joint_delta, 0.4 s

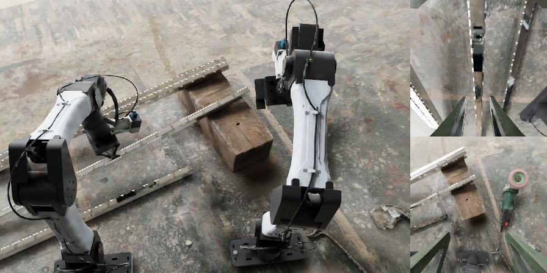R joints -13 76 99 -84 -7 -11, 272 -271 317, 49 1 -87, 0 -100 -1, 92. L joints -8 95 76 -69 4 61, 300 179 121, 2 -8 -100, -93 -37 1, 40. Camera -280 -25 963, 58 -7 -81, -12 -99 0

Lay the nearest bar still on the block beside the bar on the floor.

L495511499502494496501
